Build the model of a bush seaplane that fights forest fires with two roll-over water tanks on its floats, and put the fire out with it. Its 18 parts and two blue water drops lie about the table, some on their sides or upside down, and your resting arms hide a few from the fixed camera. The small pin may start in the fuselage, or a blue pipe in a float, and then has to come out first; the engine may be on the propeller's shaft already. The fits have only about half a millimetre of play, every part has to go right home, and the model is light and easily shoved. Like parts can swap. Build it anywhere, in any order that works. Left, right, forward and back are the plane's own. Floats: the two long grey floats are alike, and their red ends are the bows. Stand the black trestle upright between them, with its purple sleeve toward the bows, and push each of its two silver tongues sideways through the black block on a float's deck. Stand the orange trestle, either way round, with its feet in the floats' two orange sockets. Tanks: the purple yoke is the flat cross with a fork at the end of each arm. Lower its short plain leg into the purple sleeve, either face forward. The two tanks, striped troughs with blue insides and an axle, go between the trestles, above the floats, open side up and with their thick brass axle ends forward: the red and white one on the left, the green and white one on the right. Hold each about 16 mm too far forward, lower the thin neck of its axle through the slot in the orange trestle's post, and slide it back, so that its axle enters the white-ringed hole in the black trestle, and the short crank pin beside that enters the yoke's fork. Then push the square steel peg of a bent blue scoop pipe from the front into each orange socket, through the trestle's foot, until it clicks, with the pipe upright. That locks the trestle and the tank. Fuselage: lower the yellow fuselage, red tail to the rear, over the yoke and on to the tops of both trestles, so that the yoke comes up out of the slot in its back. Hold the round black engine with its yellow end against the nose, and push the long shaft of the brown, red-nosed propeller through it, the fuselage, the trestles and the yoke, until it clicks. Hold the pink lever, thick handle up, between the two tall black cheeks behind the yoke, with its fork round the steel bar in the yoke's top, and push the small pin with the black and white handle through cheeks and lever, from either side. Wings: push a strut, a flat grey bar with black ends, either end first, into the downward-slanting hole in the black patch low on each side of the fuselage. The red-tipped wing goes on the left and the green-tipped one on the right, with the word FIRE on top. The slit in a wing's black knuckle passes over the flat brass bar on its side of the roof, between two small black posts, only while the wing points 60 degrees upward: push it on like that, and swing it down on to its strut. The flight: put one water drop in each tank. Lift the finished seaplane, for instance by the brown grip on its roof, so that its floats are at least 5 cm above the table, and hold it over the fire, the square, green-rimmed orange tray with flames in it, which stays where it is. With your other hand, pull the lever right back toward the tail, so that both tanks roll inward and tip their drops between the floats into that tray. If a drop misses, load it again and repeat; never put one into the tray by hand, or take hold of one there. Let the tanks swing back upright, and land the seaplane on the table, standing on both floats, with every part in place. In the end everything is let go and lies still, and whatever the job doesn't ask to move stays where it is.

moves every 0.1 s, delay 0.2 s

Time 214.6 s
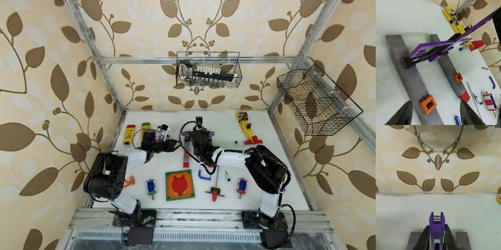C550 R513665392502516599600500498015 L484687375579543544561436454054

R503507500
R503507500
R503507500
R503507500
R502505500
R500503500
hold
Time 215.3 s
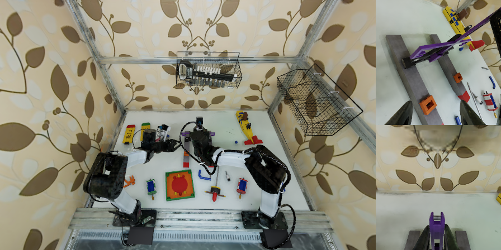C550 R514666392502516599600500498015 L484687375579543544561436454054

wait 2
R500503500
R500504500
R500507500
R500509501
R500511501
R500511501
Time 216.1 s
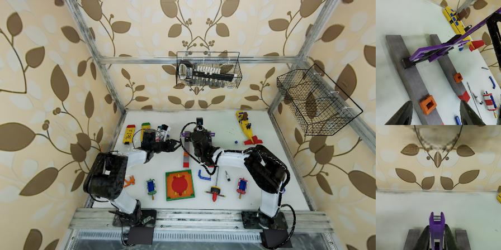C550 R514667392502516599600500498015 L484687375579543544561436454054

R500510500
R500509500
R499509500
R499509501
R500509501
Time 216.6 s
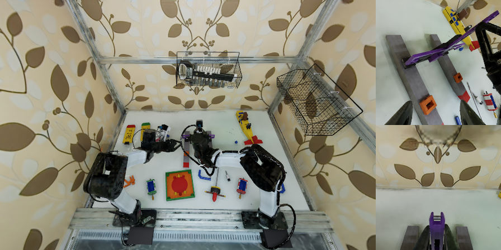C550 R514673393502517599600499498015 L484687375579543544561436454054

R500509500
R500506500
R500505500
R500506500
R500505500
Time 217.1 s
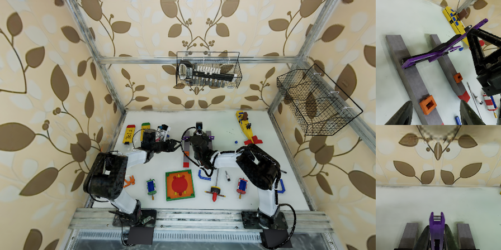C550 R514676393502517599600499498015 L484687375579543544561436454054

R500506500
R500506500
R500504500
R500502500
hold
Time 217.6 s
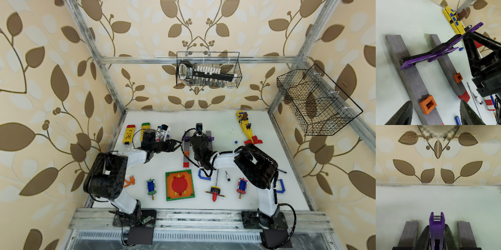C550 R514678393502517599600500498015 L484687375579543544561436454054

hold
R500501500500500499514 L499501499
R500501500500500500509 L499502498
R500501497500500500507 L494505495496500502500
R499501494 L488509491493499504500
R499500486 L475513484488497507500
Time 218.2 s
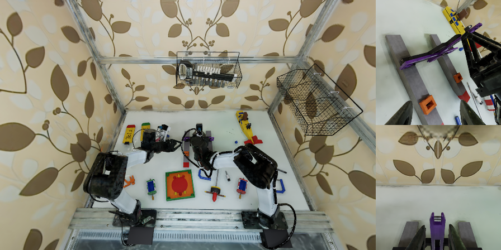C550 R514678393502516599600500498024 L484687375579543544561436454054

R500497481 L464512481486495509500
R499494481 L468507482489495508500
R499486478 L467507481488495509500
R501479477502503503500 L464511478485495511500
R503479478502503503500 L463510480486495511500
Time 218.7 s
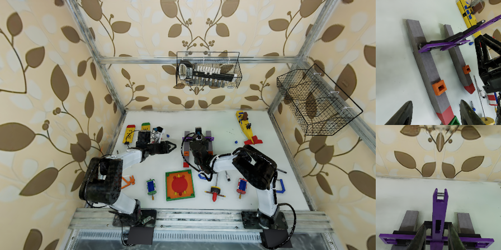C550 R513683388501519598600496500024 L475690371573554542568435465054

R503481481502503503500 L460510478485494511500
R504487484501503502500 L459511475484494512500
R505490487 L464511476485495511500
R504490491 L462510475485495511496
R504489494 L460510474484495511500
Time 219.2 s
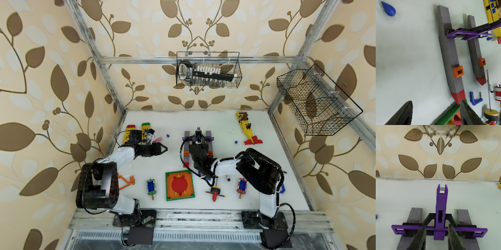C550 R512680381501517598600498500024 L459693367562569538578440483054

R504489496 L463509475485495510500
R503489496 L462509474484495511500
R503489496 L462512472483495511500
R503489496 L465512473484495510500
R503489496 L463514472482494510500
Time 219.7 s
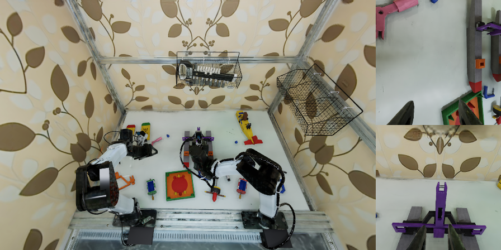C550 R513679381501517598600498499024 L445694362550580533585448498051

R503489496 L462515470480494511500
R502490496 L465513473482495510500
R501494498 L463512472481495510500
L462512470480494510500
L465511471481495509500
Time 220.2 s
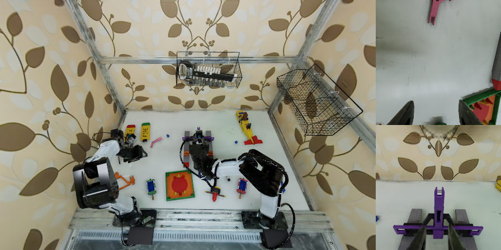C550 R513676380502516599600500498024 L431697358537590525590459513051

L464511469481494509495
L463511468480494509495
L467510469481495508500
L465509469480494508500
L464509467479494508500
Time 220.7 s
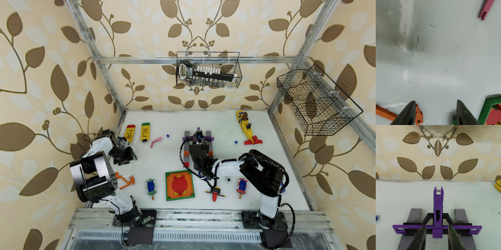C550 R513677380503517599600499497024 L415700354524596514592473528046

L468508469481494507500
L468508469481495507500
L472507470482495507500
L474507472482495506500
L481505473484496504500
